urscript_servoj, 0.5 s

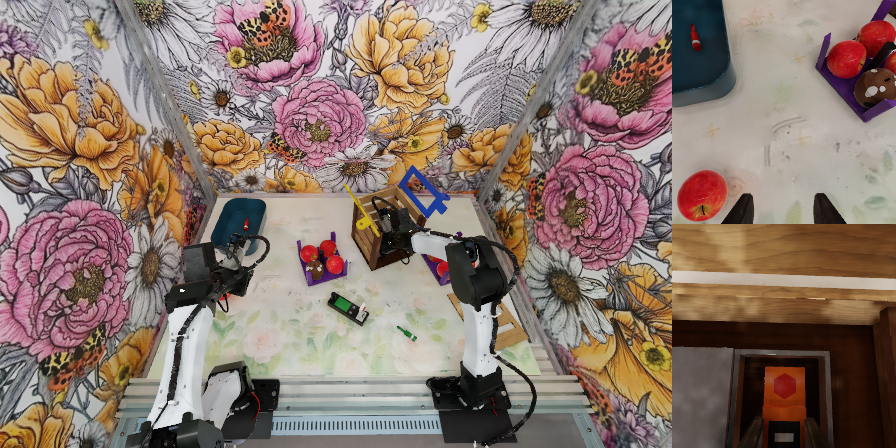R joints 19 123 80 -8 -2 -4, 505 -127 21, 58 22 -78, 39 -92 3, 23. L joints 11 53 49 -46 18 22, 265 307 190, 67 -18 -72, -29 -96 -2, 36. Camera -138 63 879, 64 -1 -77, 0 -100 1
servoj([0.3253, 2.1501, 1.4013, -0.1470, -0.0273, -0.0661]) # right
rq_move(190) # right
servoj([0.1962, 0.9238, 0.8626, -0.8062, 0.3111, 0.3839]) # left
rq_move(155) # left

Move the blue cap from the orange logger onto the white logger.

servoj([0.3249, 2.0941, 1.4483, -0.2495, -0.0276, -0.0663]) # right
rq_move(207) # right
servoj([-0.2812, 0.7325, 0.6495, -0.5742, -0.1170, 0.0287]) # left
rq_move(154) # left
